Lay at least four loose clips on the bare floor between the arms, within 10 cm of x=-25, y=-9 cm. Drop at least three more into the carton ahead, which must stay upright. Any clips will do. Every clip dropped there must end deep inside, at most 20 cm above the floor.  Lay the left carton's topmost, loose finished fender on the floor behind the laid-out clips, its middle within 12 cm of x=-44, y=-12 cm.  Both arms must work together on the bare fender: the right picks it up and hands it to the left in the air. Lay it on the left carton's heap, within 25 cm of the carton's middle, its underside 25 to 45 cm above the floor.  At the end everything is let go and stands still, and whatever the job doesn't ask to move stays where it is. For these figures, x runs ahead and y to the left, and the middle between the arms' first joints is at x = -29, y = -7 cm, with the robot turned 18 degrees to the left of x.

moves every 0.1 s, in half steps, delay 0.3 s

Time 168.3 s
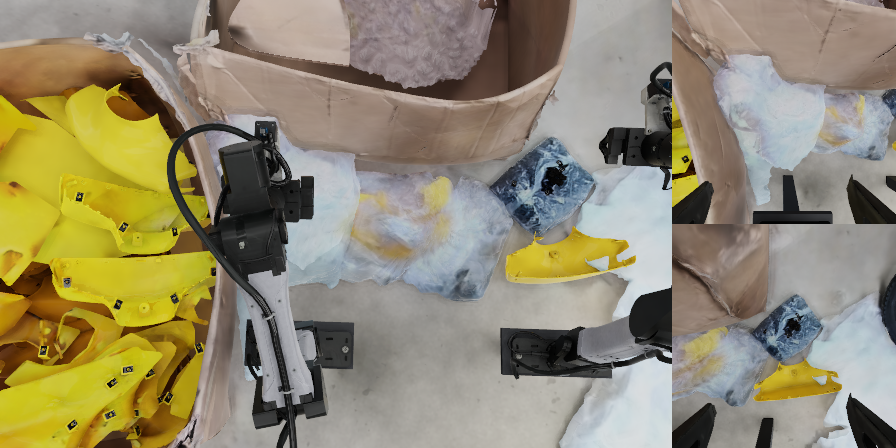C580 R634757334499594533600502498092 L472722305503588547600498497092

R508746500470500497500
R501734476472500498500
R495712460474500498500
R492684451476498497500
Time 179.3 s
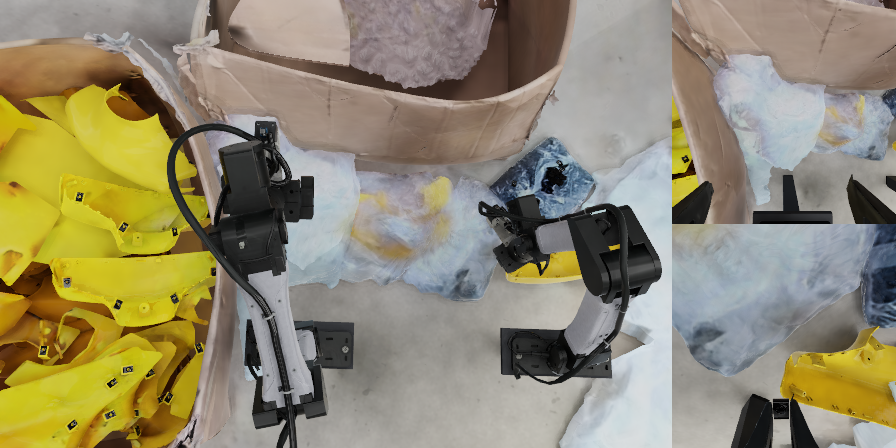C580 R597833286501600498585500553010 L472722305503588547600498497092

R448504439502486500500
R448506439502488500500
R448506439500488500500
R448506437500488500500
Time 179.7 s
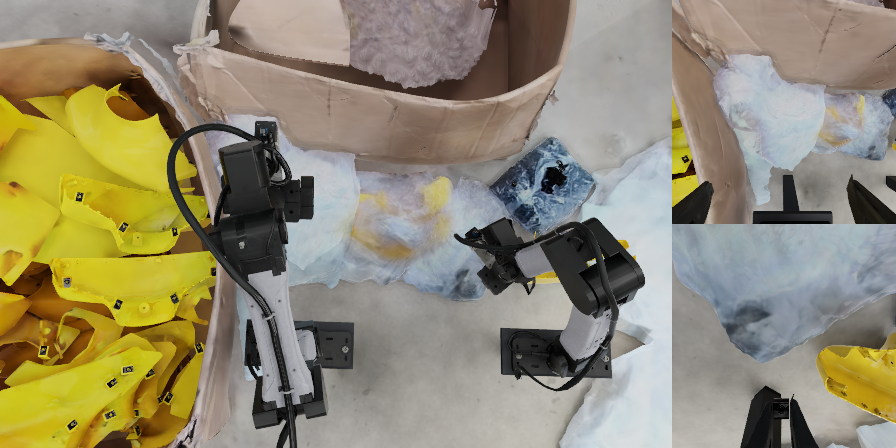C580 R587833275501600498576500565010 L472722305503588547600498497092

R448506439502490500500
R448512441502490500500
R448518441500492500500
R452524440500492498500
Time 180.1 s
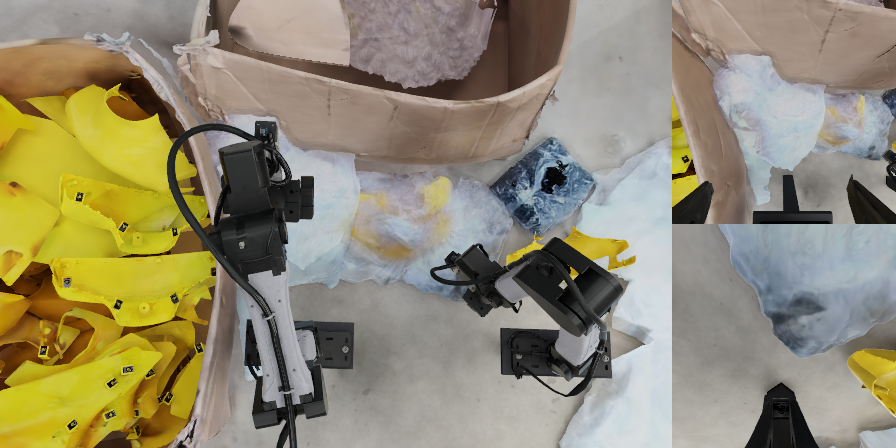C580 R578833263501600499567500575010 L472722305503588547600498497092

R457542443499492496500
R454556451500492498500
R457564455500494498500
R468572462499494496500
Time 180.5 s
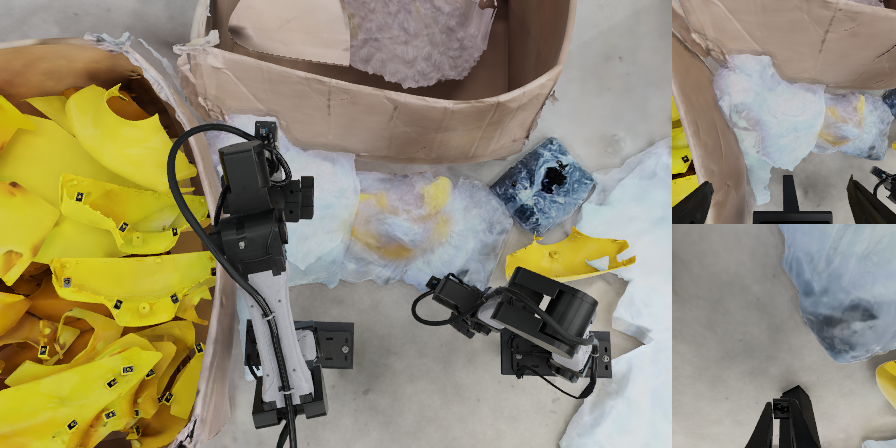C580 R570835253500600500557500582011 L472722305503588547600498497092

R474582470501496496500
R477586474501496496500
R483590476501496496500
R488588481501496496500
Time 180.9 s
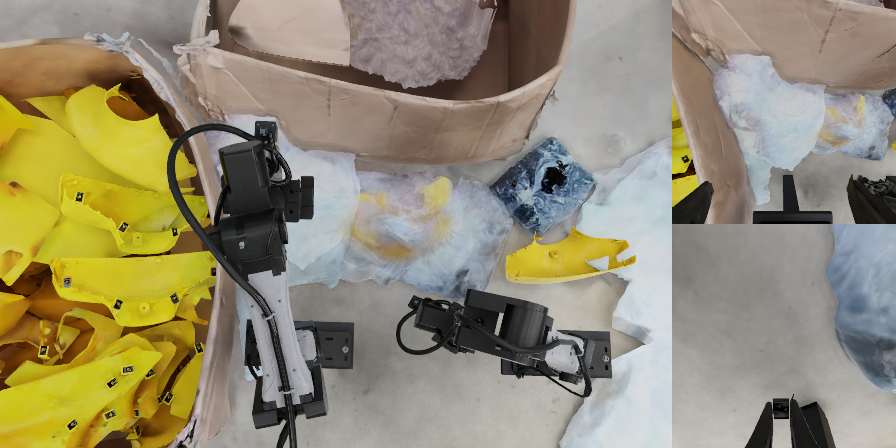C580 R562846246500600500551500586011 L472722305503588547600498497092

R493582484501496496500
R498562489
R501554494
R502550498
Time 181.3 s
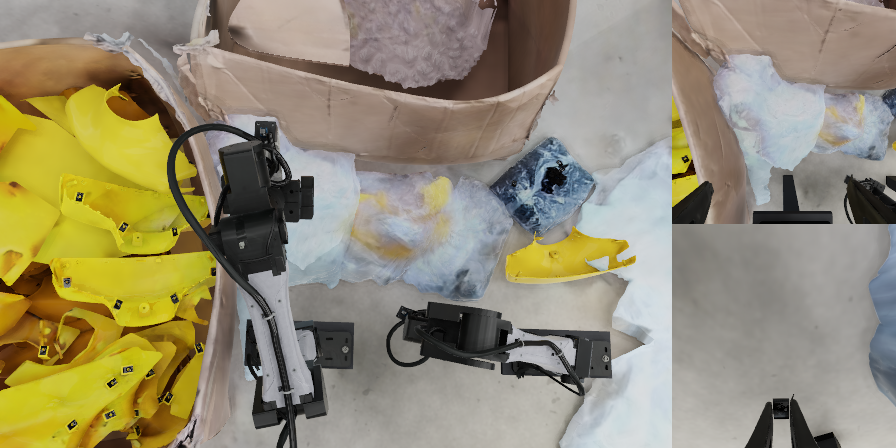C580 R558858242500600499547500588011 L472722305503588547600498497092

R506552499
R511546498
R510542500
R510538500
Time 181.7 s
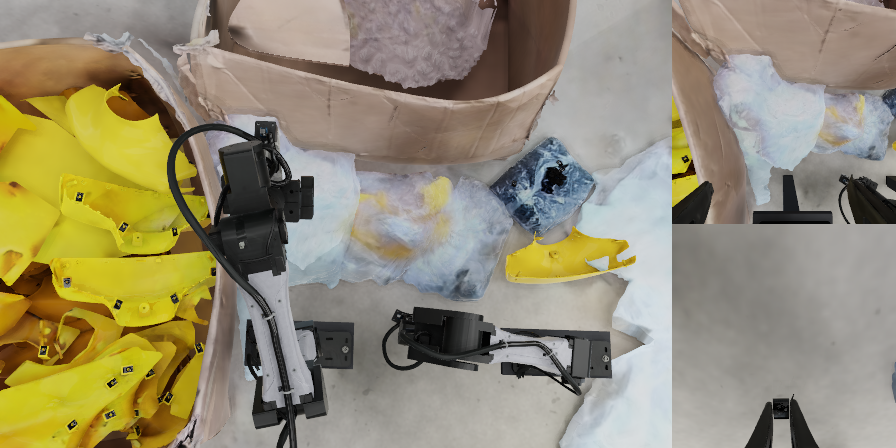C580 R557863241500600500546500589011 L472722305503588547600498497092

R510536500
R512532501
R512532501
R512532501
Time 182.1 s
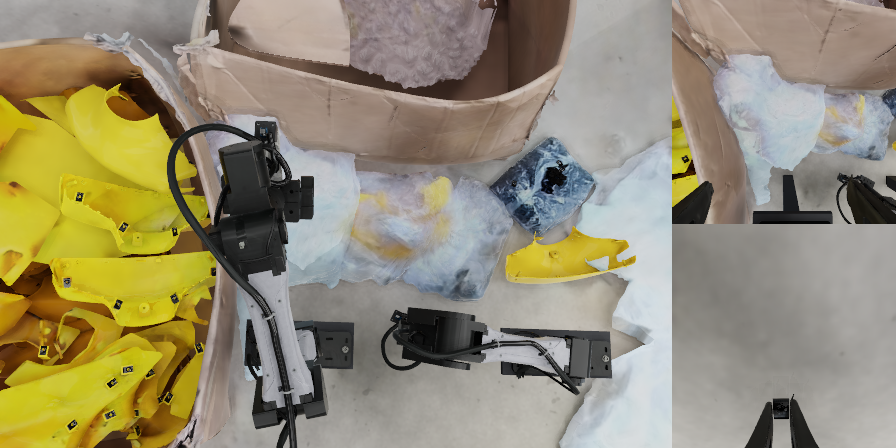C580 R557867240500600499547500588011 L472722305503588547600498497092

R512530501
R512524501
R512522501
R512520501
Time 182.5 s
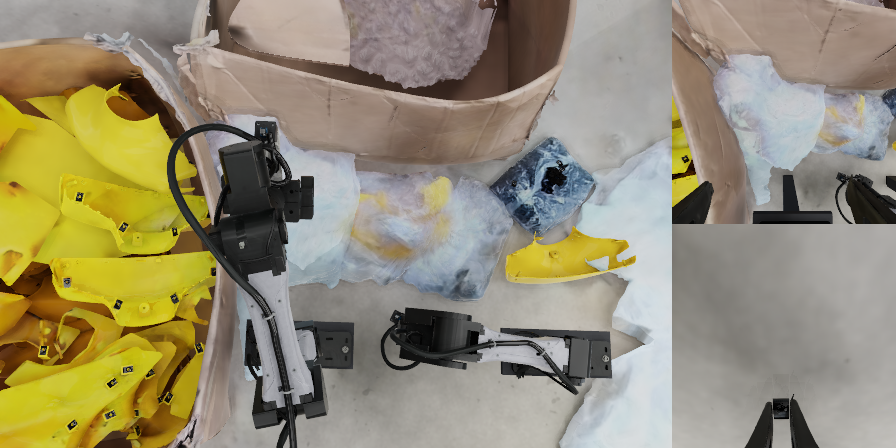C580 R557869240500600499547500588011 L472722305503588547600498497092

R514520501
R514520501
R514516501
R506508501
R500504502
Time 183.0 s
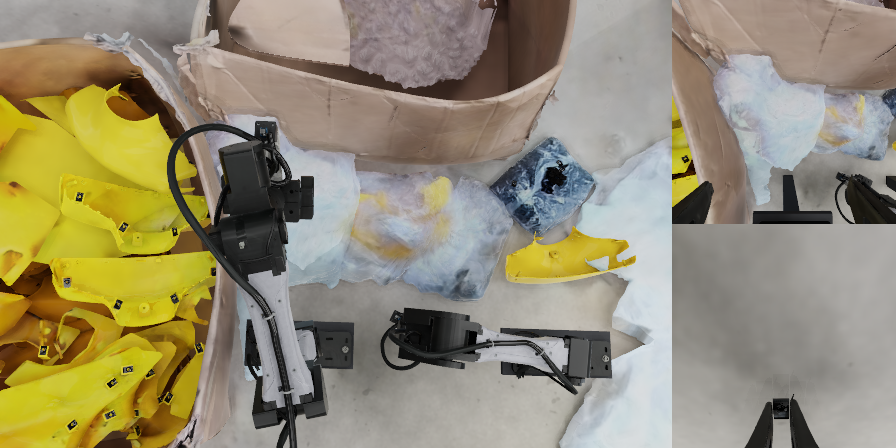C580 R558871240501600499547500588011 L472722305503588547600498497092

hold
hold
hold
hold
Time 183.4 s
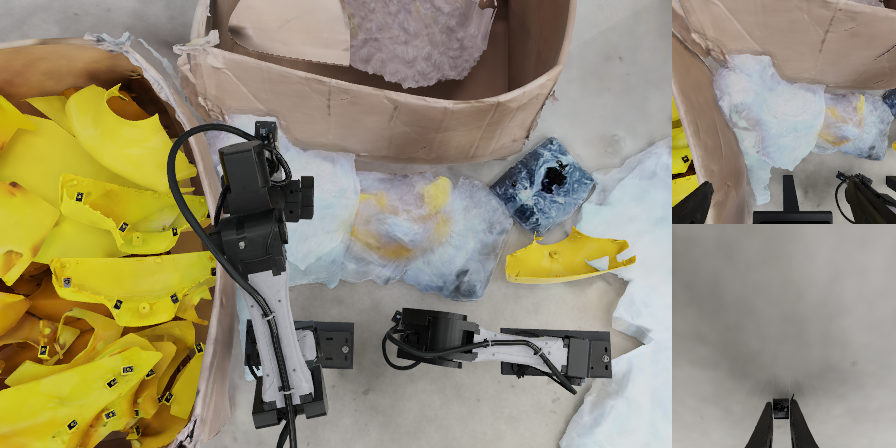C580 R558872240501600499547500588011 L472722305503588547600498497092

hold
R500500502500498500522
R500500502500498500522
R500500500500498500512
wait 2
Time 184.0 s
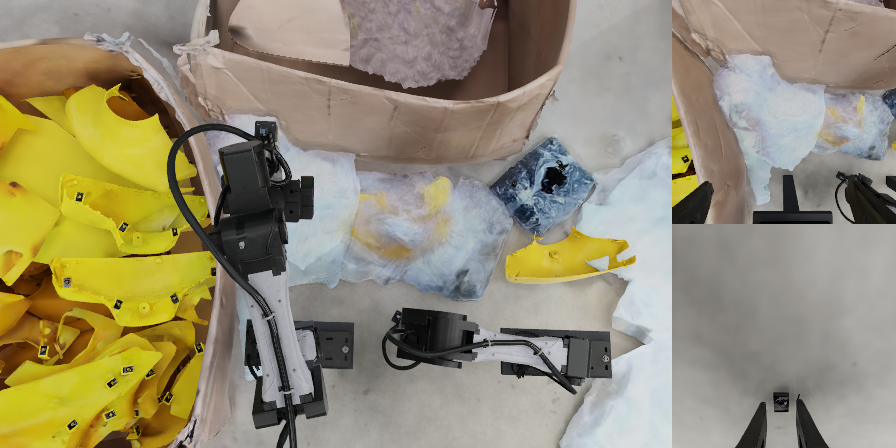C580 R558872240501600499547500588031 L472722305503588547600498497092

hold
R500470502
R502440502
R503394513500508502500
R500364527501518504500
R505354540503530507500
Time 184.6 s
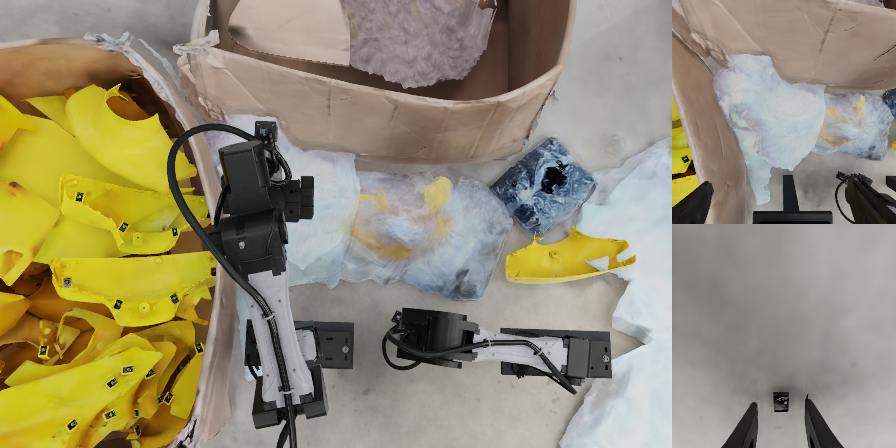C580 R560870240503600499546500589031 L472722305503588547600498497092

R513358550502538509500
R533378565503546507500
R548398576501550504500
R550432577501548504500
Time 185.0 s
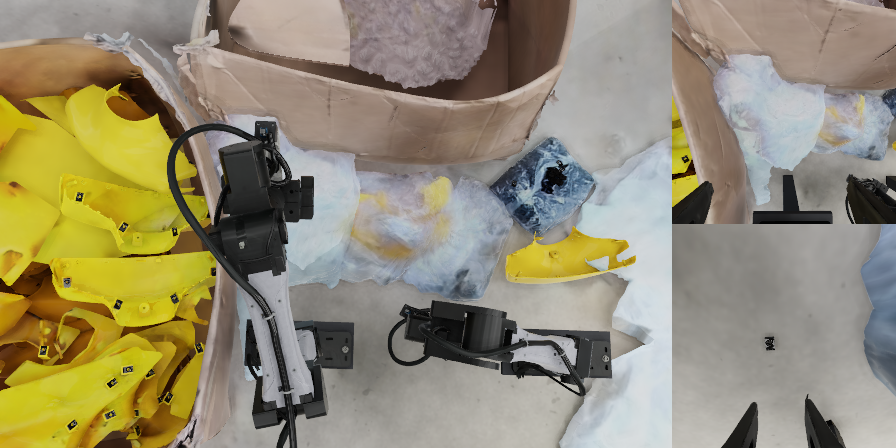C580 R563847244503600499555499583031 L472722305503588547600498497092

R550456571501542504500
R553476565502536502500
R557484564500534500500
R557488564500534500500
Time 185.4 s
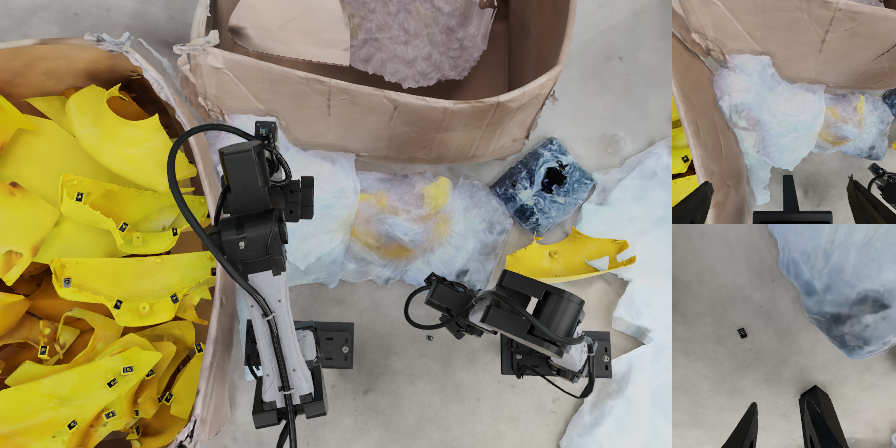C580 R570835257501600499577500564031 L472722305503588547600498497092

R555490566502532500500
R550490569503532503500
R547490574503532503500
R546492578503534503500
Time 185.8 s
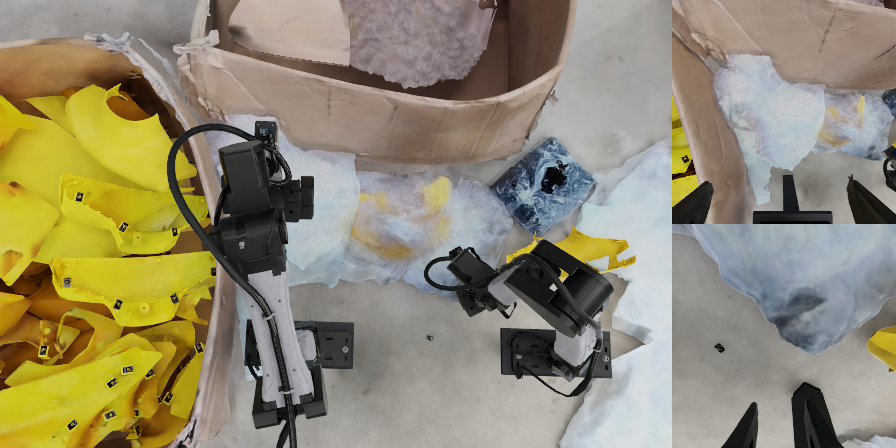C580 R579834266502600498588500548031 L472722305503588547600498497092

R548494576503534503500
R552496571502534500500
R555498568498536500500
R554500570498536500500
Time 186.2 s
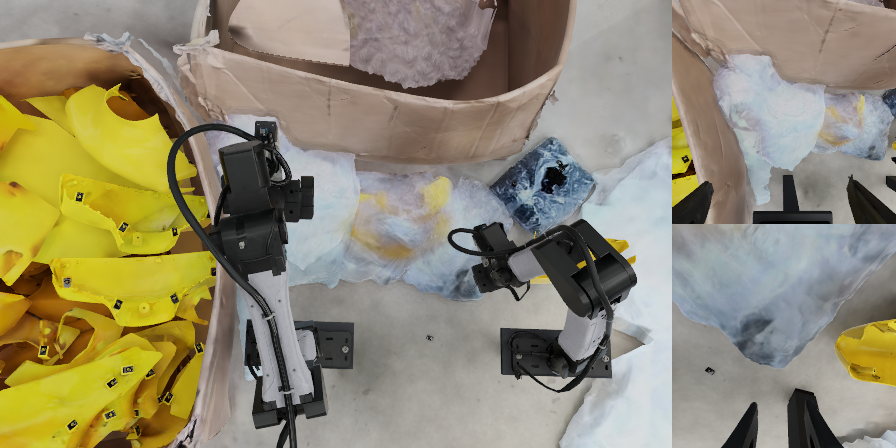C580 R588834280500600500597500526031 L472722305503588547600498497092

R554498571500538500500
R554498570502538500500
R555498568502538500500
R555500568500540500500
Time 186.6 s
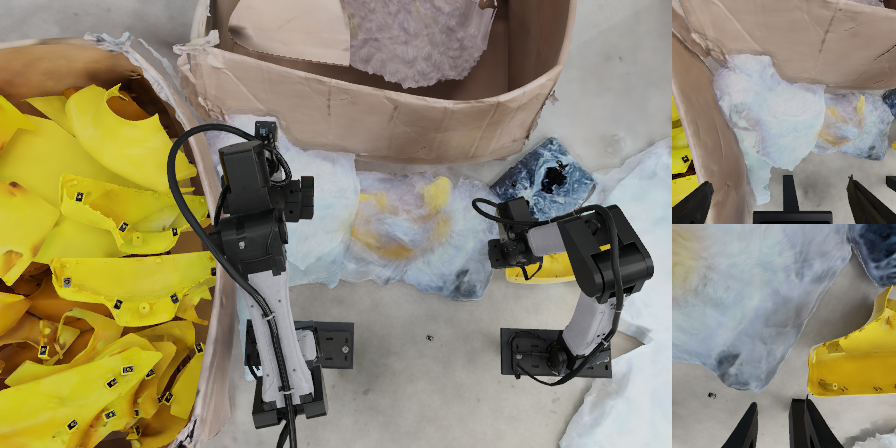C580 R597834291500600499600500506031 L472722305503588547600498497092

R556500570500542500500
R556500570500544500500
R558498570500544500500
R558498570500544500500
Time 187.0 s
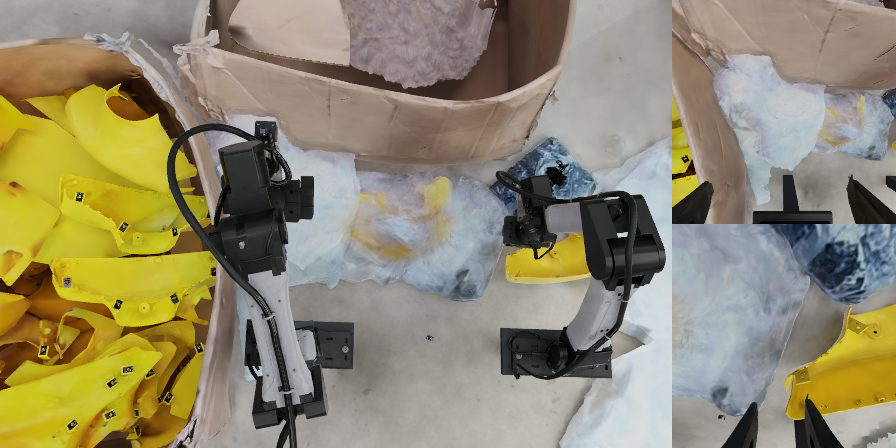C580 R606834303500600499599500486031 L472722305503588547600498497092

R558500570500544500500
R558504570502544500500
R558508568502544500500
R557512566500544500500
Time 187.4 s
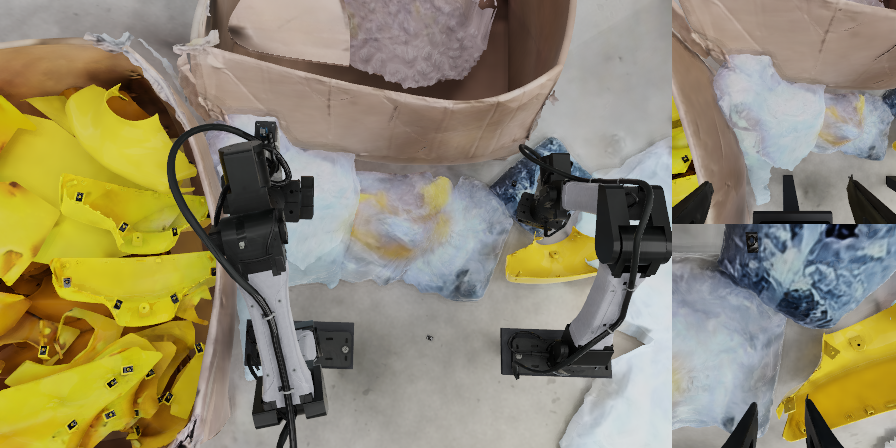C580 R615834314500600498594500466031 L472722305503588547600498497092

R557516566500544500500
R556518562500544500500
R556524560500544500500
R556528560500544500500
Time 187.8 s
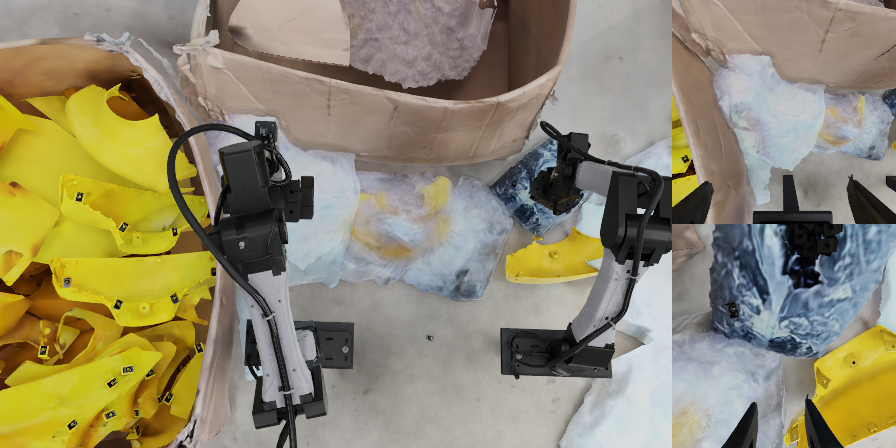C580 R623837326499600499585500448031 L472722305503588547600498497092

R553530557500542500500
R551530555500542500500
R546528549500540500500
R542524542500536500500
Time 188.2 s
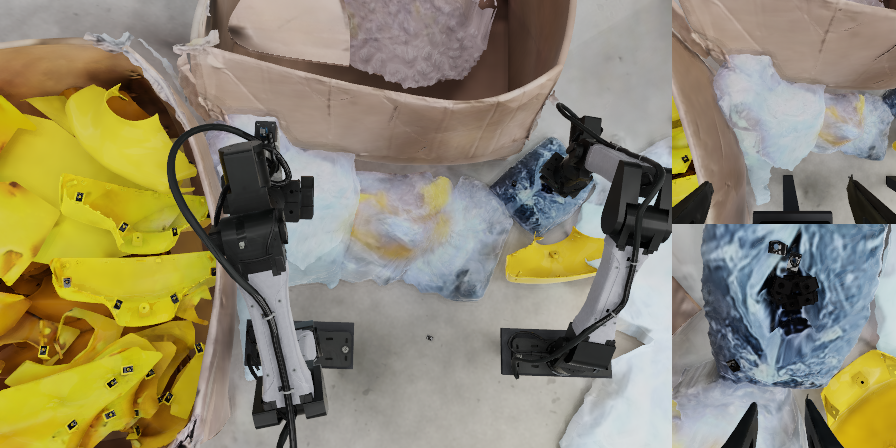C580 R631842337499600499574500433031 L472722305503588547600498497092

R538520533500530500500
R531514525500526500500
R525516518500520500500
R520516511500516500500
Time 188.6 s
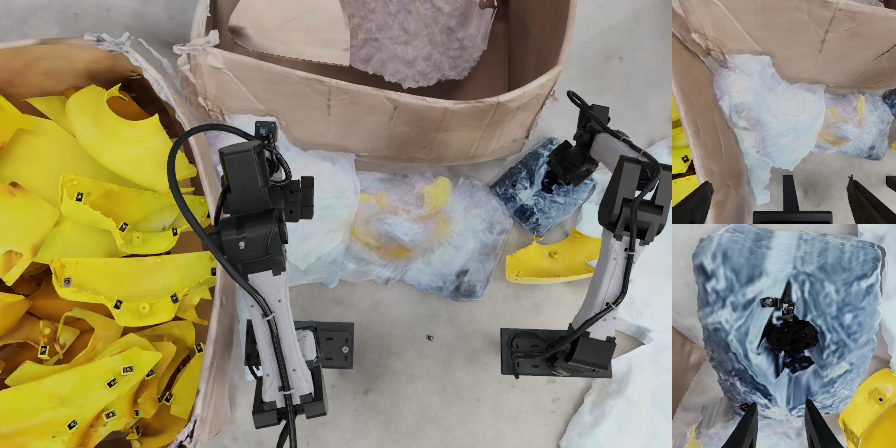C580 R637847344499600499563500422031 L472722305503588547600498497092

R518518504498512500500
R516516502498512500500
R516516502498512500500
R518514502498510500500
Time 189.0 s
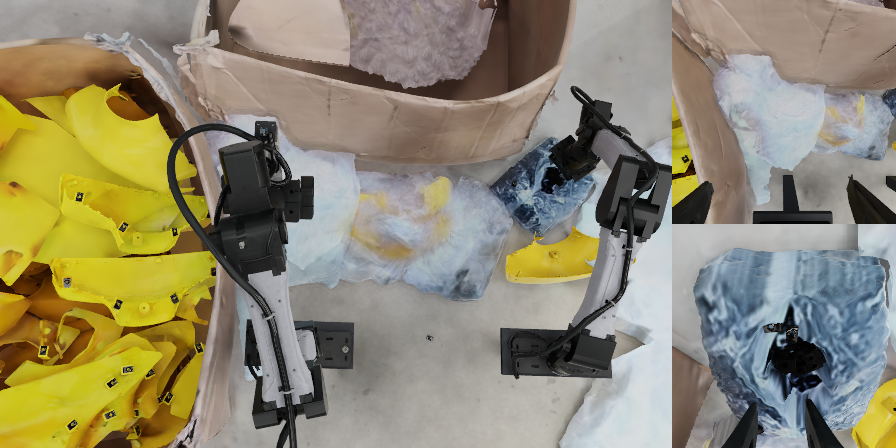C580 R639849347499600500558500419031 L472722305503588547600498497092

R518512502498510500500
R516506500500508500500
R515502499500508500500
R513500497498508500500
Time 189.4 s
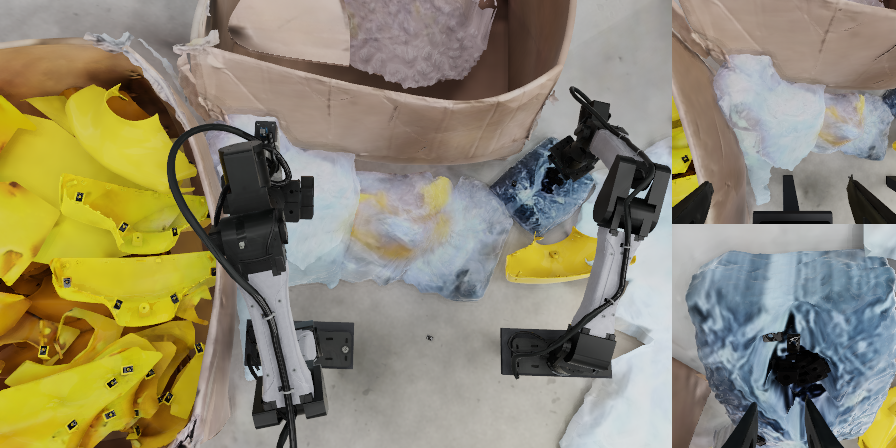C580 R639853348499600499556500417031 L472722305503588547600498497092

R511500496498508500500
R513500499500508500500
R513500499500506500500
R511500496
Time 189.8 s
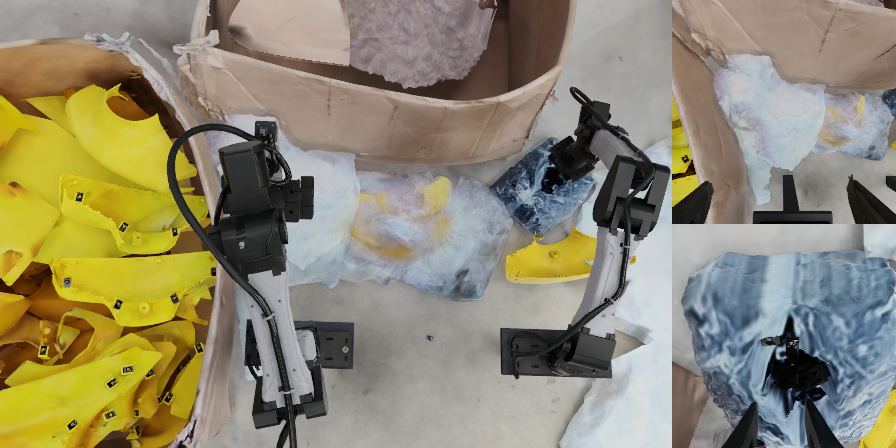C580 R639853348499600499556500417031 L472722305503588547600498497092

R506500499
hold
hold
hold
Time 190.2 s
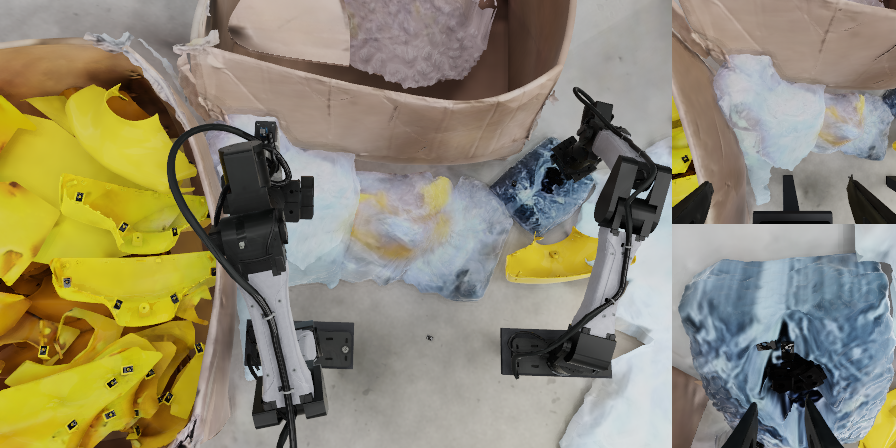C580 R641853348499600499554500416031 L472722305503588547600498497092

hold
R498504498
R497508497500502500500
R497514497
R497518495
R498518498
R499516504
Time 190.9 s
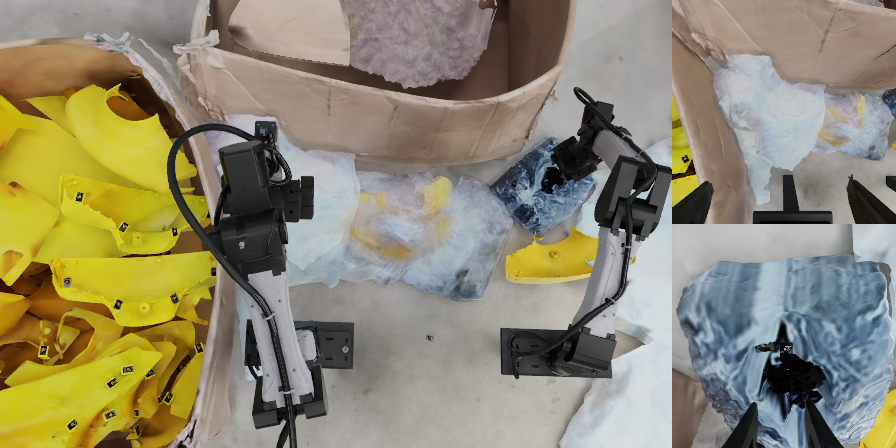C580 R641853347499600499553499415031 L472722305503588547600498497092

R500512508
R502508511
R500506508
R500504508
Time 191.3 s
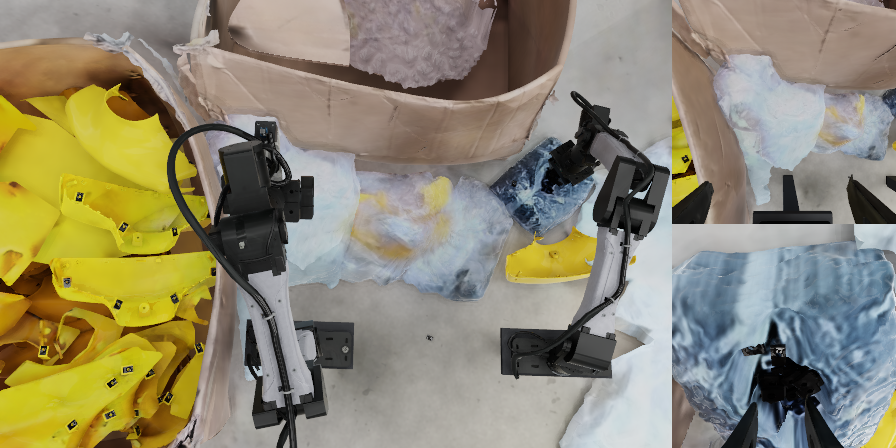C580 R641857346499600497553498415031 L472722305503588547600498497092

R500502508
R500500508
R500500508
R501500506
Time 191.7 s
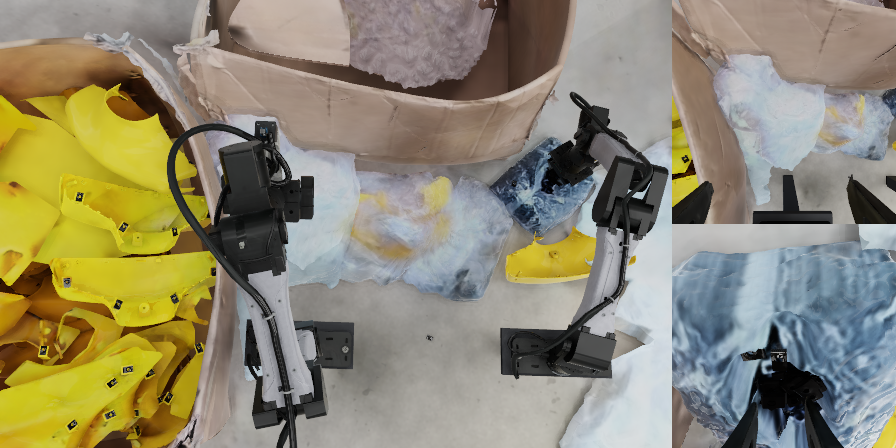C580 R641857346499600497553498415031 L472722305503588547600498497092

hold
hold
hold
hold
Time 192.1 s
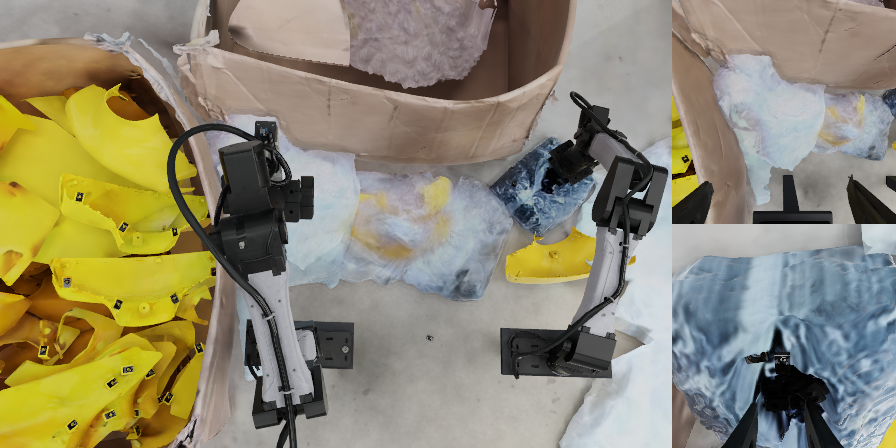C580 R641857347499600498553499415031 L472722305503588547600498497092

R498500500500500500480
R498500500500500500480
R498500500498500500491
hold
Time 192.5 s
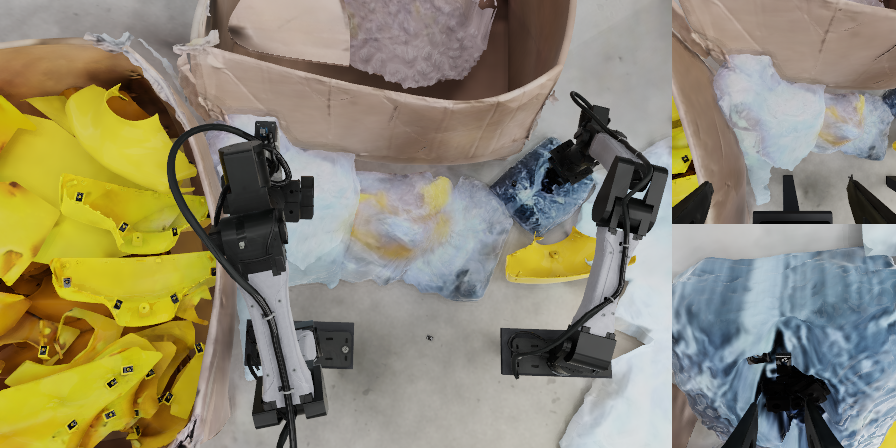C580 R641857347499600499553499415021 L472722305503588547600498497092

hold
hold
R504480511504500499506
R508460526509500498500
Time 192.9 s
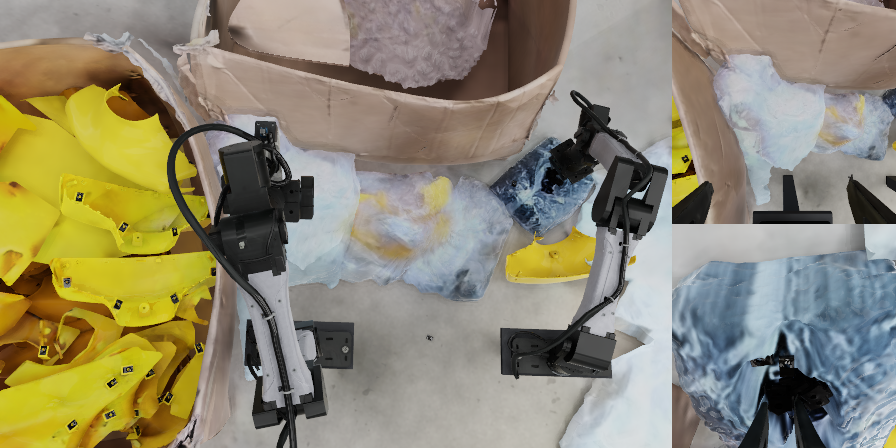C580 R641857348499600499552500415016 L472722305503588547600498497092

R509446533511500496500
R511434541513500497500
R510406537513500497500
R509380533513500497500
R501362513505500497500
R495366485496500501500
R496408483
R499446494
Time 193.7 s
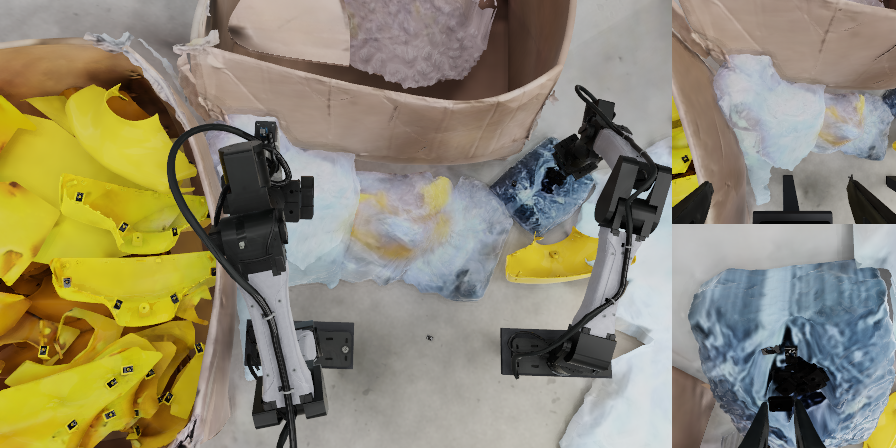C580 R641847349499600501552501415016 L472722305503588547600498497092

R498468498
R499472496
R500472498
R500470500
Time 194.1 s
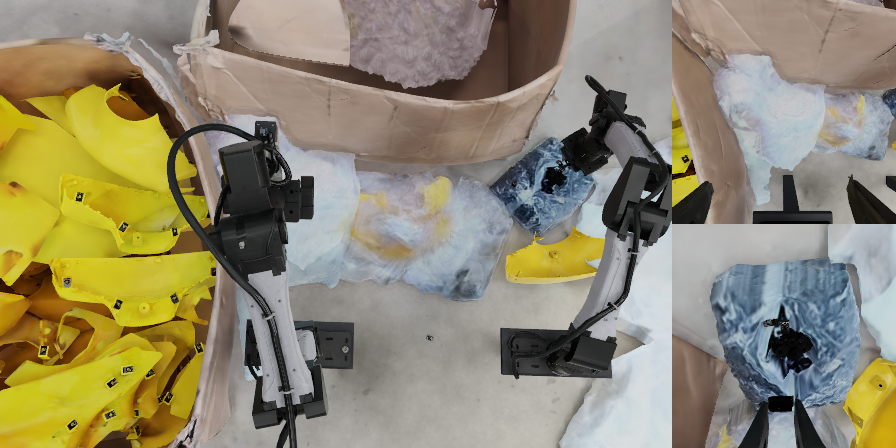C580 R641839348499600498552499415016 L472722305503588547600498497092

R501470506
R502474509
R501486504
hold
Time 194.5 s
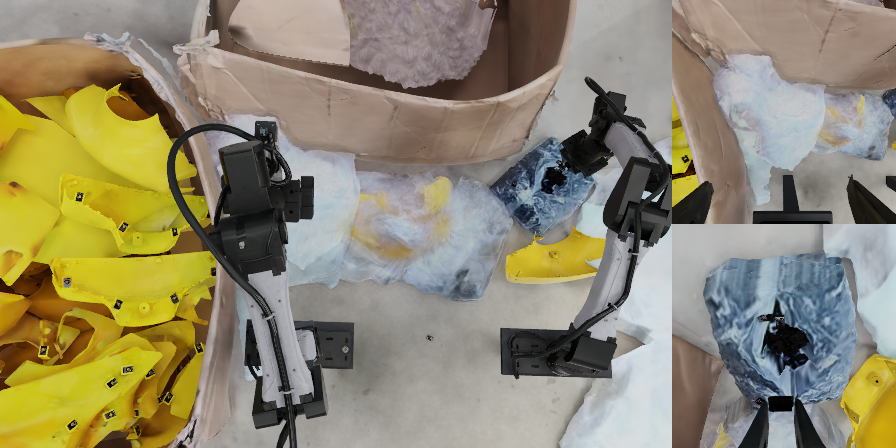C580 R641837347499600498552499415016 L472722305503588547600498497092

R499506496
R501506496
R500504498
R498504498
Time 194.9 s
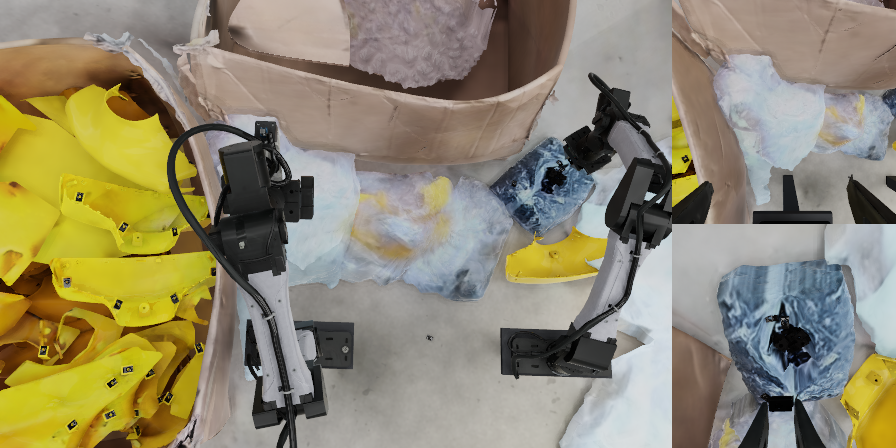C580 R641835348499600499552500415016 L472722305503588547600498497092

R498504500
R500504498
hold
hold
R498504500
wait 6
R489502485500490500500
R477500472500480500500
R461494452498466500500
R450474458504454499500
R443462463509448498500
R441464460511446498500
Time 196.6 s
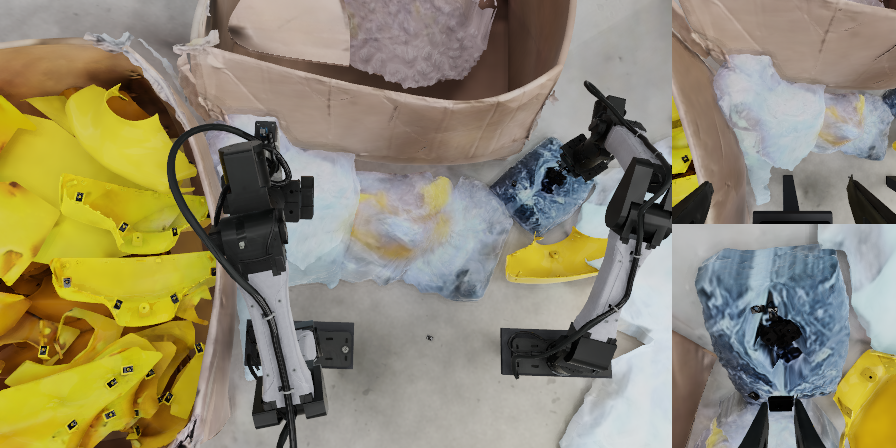C580 R638839340498600494557496418016 L472722305503588547600498497092

R443472450506450499500
R444480447504452499500
R444482447504454499500
R442482448506456499500
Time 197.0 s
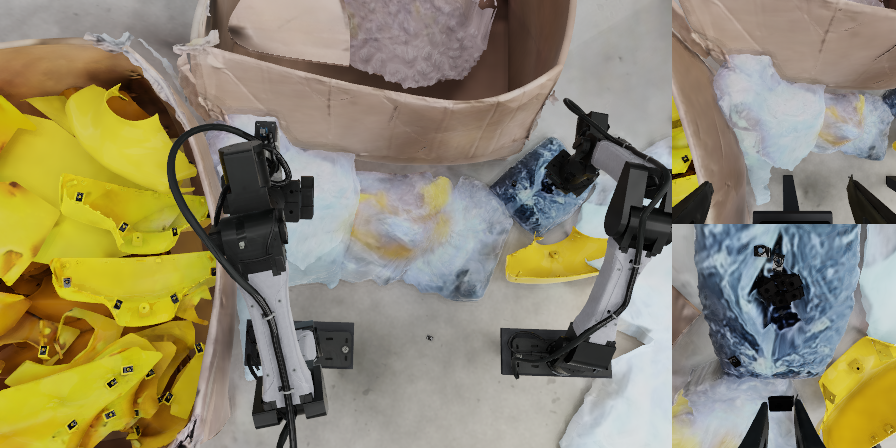C580 R628836331499600496575498434016 L472722305503588547600498497092

R443482450506458499500
R443484450506458499500
R444484448506458499500
R446486449506460499500
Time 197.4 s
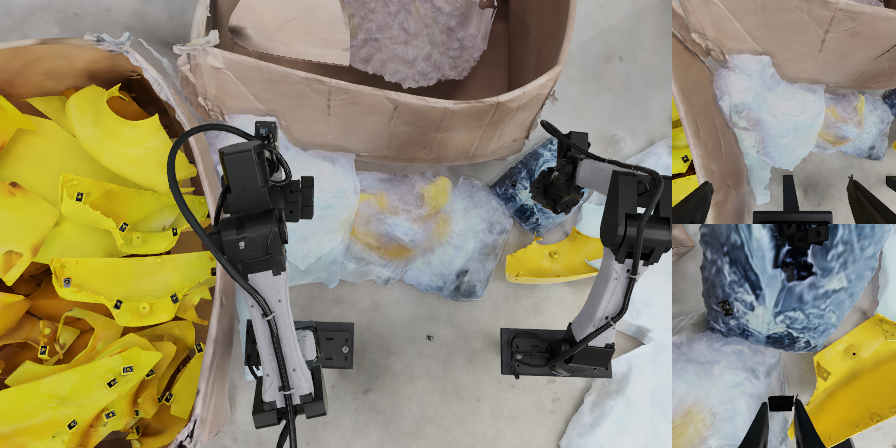C580 R619835320499600496587499452016 L472722305503588547600498497092

R445486451504460501500
R446488449504460501500
R444488448506458501500
R442490446506458501500
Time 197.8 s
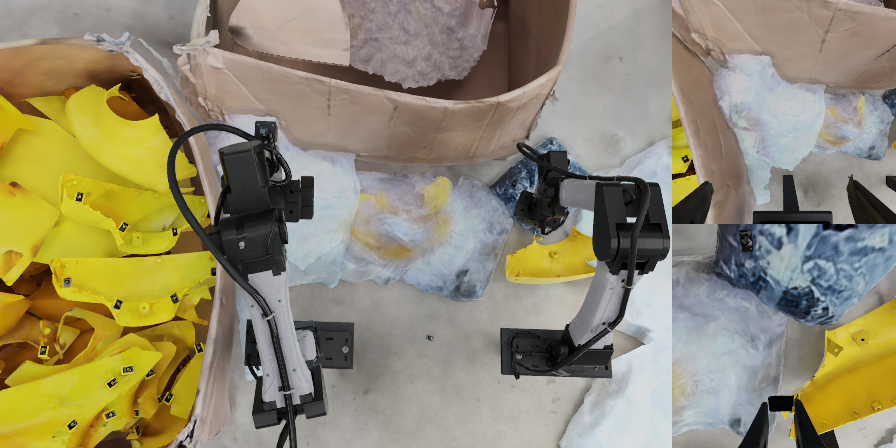C580 R610835309500600496595499470016 L472722305503588547600498497092

R440490446506458501500
R440490446506458501500
R441490444504458501500
R440492446504460501500
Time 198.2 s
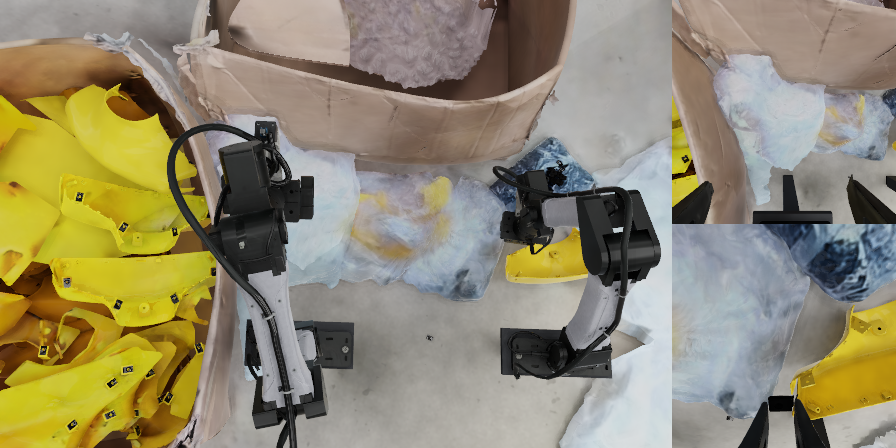C580 R600835299500600496600499491016 L472722305503588547600498497092

R440492446506460501500
R443492444505460503500
R443492444503462503500
R441494444503462503500
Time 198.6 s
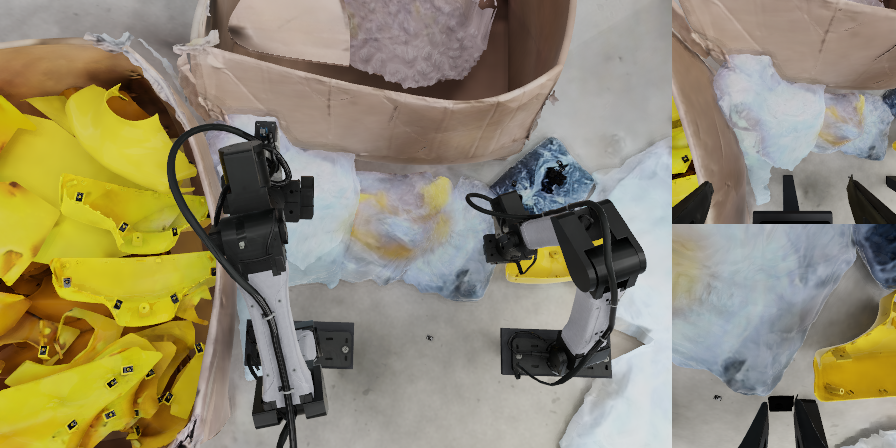C580 R590835288501600496599499514016 L472722305503588547600498497092

R439494443505462503500
R439494441505464503500
R439494441503466503500
R441494444503468503500
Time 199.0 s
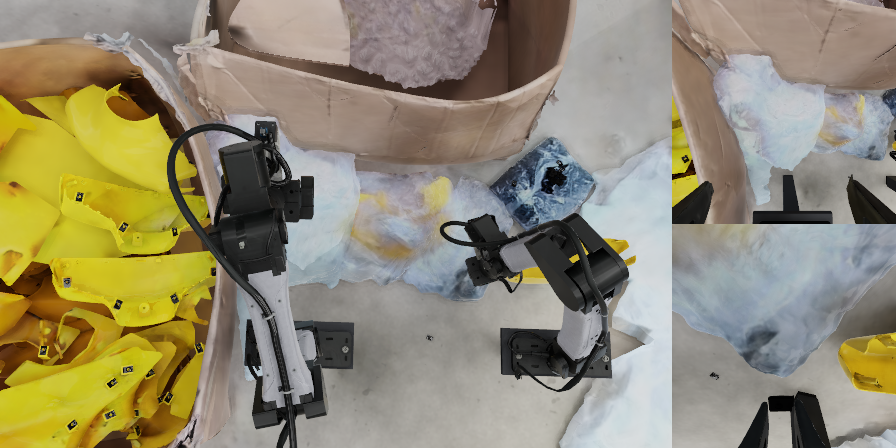C580 R581835277502600497593499536016 L472722305503588547600498497092

R442496446503472505500
R443502444503472505500
R441508444503472505500
R445512443502472502500
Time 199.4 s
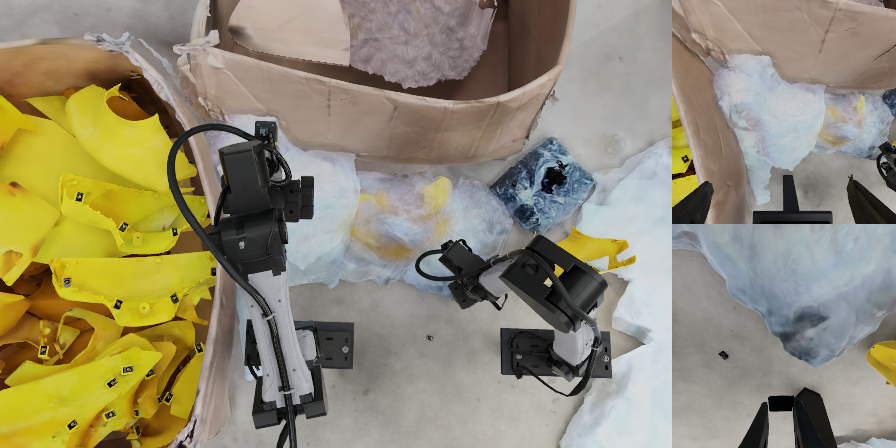C580 R572835266503600497583499556016 L472722305503588547600498497092

R449530445500474502500
R446544449502474502500
R447550451502474502500
R454560457500476500500
